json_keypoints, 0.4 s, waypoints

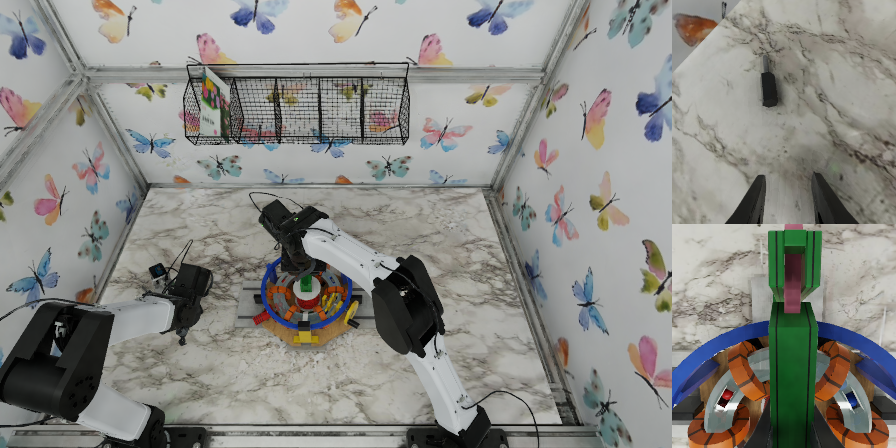R 368 11 109, 30 -1 -95, 0 -100 2, 22. L 293 349 34, 41 54 -74, 63 -75 -19, 35. Camera -122 -60 883, 63 0 -78, 0 -100 0
{"right": {"points": [332.3, 13.1, 223.6, 368.4, 32.4, 108.9, 368.5, -9.6, 109.5]}, "left": {"points": [243.4, 284.4, 122.0, 310.4, 328.3, 28.5, 275.7, 369.4, 39.0]}}

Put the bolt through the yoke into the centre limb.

{"right": {"points": [332.3, 13.1, 223.6, 368.5, 30.8, 108.9, 368.6, -8.1, 109.5]}, "left": {"points": [246.1, 299.3, 123.2, 327.0, 354.4, 48.4, 284.7, 389.6, 48.9]}}
